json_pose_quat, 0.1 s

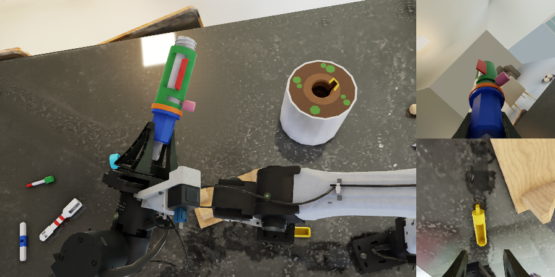R 107 -97 98, 1 -11 -99, 94 -34 5, 40. L 228 65 384, 83 -49 25, -18 -67 -72, 30. Camera 5 8 844, 39 -2 -92, -24 -97 -8
{"right": {"position": [0.107, -0.097, 0.098], "rotation": [0.047, 0.819, 0.571, -0.027], "gripper": 0.040}, "left": {"position": [0.228, 0.065, 0.384], "rotation": [0.120, -0.473, 0.390, -0.781], "gripper": 0.030}}

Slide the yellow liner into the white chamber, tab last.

{"right": {"position": [0.097, -0.100, 0.068], "rotation": [0.056, 0.801, 0.593, -0.065], "gripper": 0.047}, "left": {"position": [0.232, 0.073, 0.395], "rotation": [0.126, -0.482, 0.372, -0.783], "gripper": 0.000}}
